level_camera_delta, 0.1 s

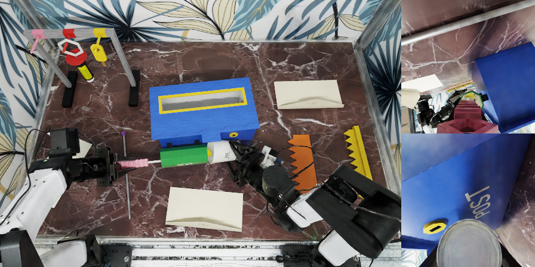R 72 778 279, -60 24 76, -18 89 -43, 59. L -210 774 241, 71 64 29, -10 -32 94, 22. Camera 867, -2 92 40, 100 2 0

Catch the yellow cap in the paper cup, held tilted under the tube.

R495503497498497499489 L521498508503497500478
